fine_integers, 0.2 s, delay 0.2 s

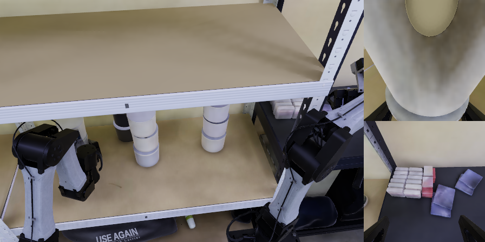R 276 -592 299, 84 0 -54, 0 -100 -1, 95. L 405 267 50, 91 37 -18, 37 -93 -5, 86. Camera -346 -19 880, 71 -9 -70, -13 -99 0
27575,-59216,29858,-27535,89,-15013,9460,40531,26677,4964,-21939,-3715,-18028,8626

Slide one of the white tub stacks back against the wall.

27576,-59208,29867,-27530,88,-15016,9460,43680,31560,5277,-21392,-4092,-17767,7544
